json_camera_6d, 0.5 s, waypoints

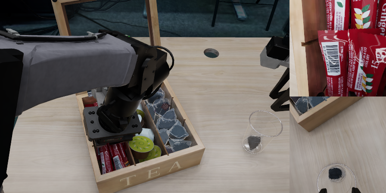R 259 6 515, -53 45 72, 26 -72 64, 29. L -85 93 560, -32 57 76, 90 -7 43, 28. Camera 552, 1 -66 -75
{"right": {"position": [0.259, 0.006, 0.515], "rotation": [-0.807, -0.528, -0.265, 0.260, -0.720, 0.644], "gripper": 0.029}, "left": {"position": [-0.085, 0.093, 0.560], "rotation": [-0.300, -0.819, 0.489, 0.900, -0.074, 0.429], "gripper": 0.028}}

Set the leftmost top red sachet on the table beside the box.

{"right": {"position": [0.259, 0.006, 0.514], "rotation": [-0.810, -0.523, -0.266, 0.259, -0.725, 0.638], "gripper": 0.028}, "left": {"position": [-0.091, 0.110, 0.573], "rotation": [-0.286, -0.816, 0.503, 0.903, -0.054, 0.426], "gripper": 0.027}}
